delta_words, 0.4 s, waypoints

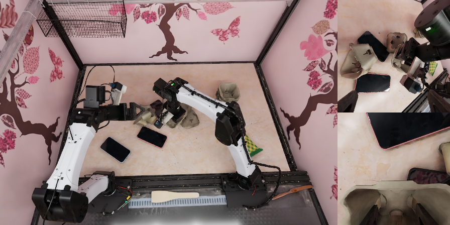R 22 819 428, -2 100 -2, -74 0 67, 48. L -144 679 389, 63 64 44, 78 -56 -28, 92. Camera 917, 0 87 49, 100 0 0

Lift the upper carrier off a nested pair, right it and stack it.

R right 43 up 67 away 18 tipaway 1 cw 9 tipleft 2 open 16 L right 34 down 16 away 23 tipnear 1 tipleft 2
